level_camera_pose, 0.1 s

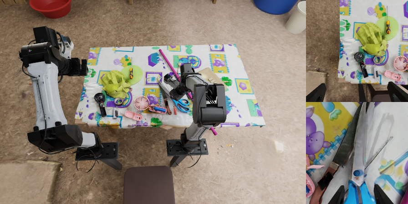R 136 843 494, -24 95 21, 70 1 72, 45. L -326 573 453, -1 88 47, 100 -1 4, 95. Camera 885, 1 88 47, 100 -1 0
R534711374476595521570501572045 L418643363499588547600499504095

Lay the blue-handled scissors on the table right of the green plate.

R532716375475595521567501574046
